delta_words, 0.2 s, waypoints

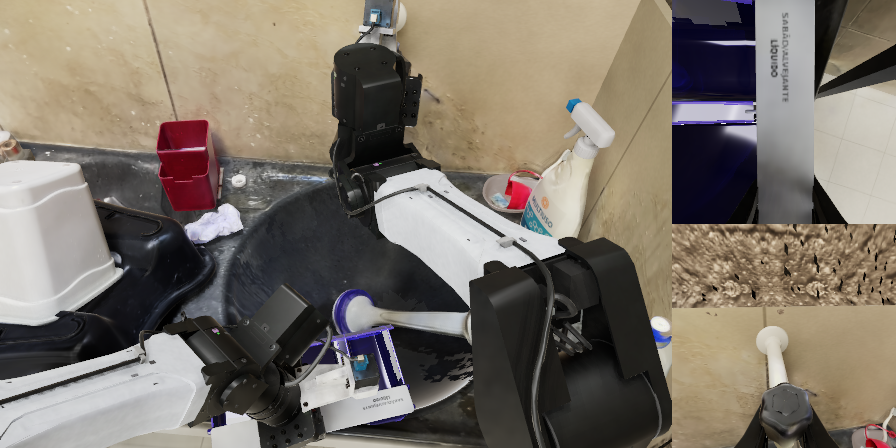R 64 366 582, 22 3 98, 98 -2 -22, 25. L -28 656 233, 38 92 8, 22 0 -98, 36. Camera 691, 0 76 65, 100 0 0

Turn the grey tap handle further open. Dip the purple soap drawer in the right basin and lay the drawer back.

R up 4 near 2 tipaway 1 ccw 4 close 25 L right 1 up 10 tipright 1 close 36
